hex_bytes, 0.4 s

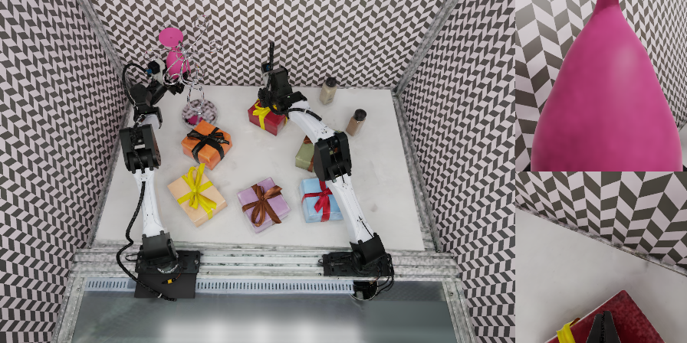R 33 907 820, -31 61 73, 92 0 39, 0. L -287 803 849, 67 -27 69, 74 15 -66, 81. Camera 1004, 0 89 46, 100 0 0

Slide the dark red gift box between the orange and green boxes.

64A7FF8447FA7F37FEFFF80B7F88037F28168052FF
